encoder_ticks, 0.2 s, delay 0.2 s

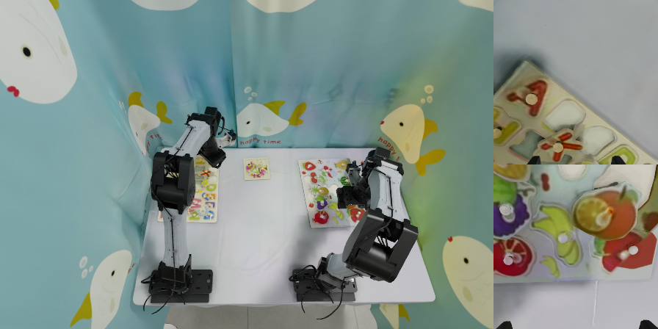R joints -26 85 62 -68 1 -26, 221 -336 112, 0 -1 -100, 1 -100 1, 80. L joints -11 124 103 -66 2 37, 422 145 73, 4 -3 -100, -75 -66 -1, 47. Camera -115 18 930, 52 0 -85, -1 -100 0
1756,3010,2758,1275,2054,1750,80,1926,3460,3222,1294,2066,2474,47

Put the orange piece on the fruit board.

1756,3007,2757,1263,2050,1750,81,1926,3460,3222,1294,2066,2474,46
